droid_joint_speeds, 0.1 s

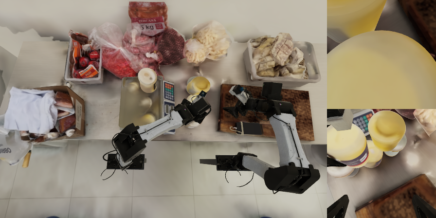R joints -6 74 63 -54 -38 -53, 297 -238 205, 39 58 -72, 82 -57 -1, 94. L joints -58 108 84 -36 -12 -20, 280 -70 129, 44 -30 -85, -57 -82 0, 94. Camera 16 89 954, 30 1 -95, 1 -100 -1

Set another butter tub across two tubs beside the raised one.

[0.00, 0.00, 0.00, 0.00, 0.00, 0.00, 0.00, 0.01, 0.06, -0.01, -0.18, -0.02, -0.06, 0.00]
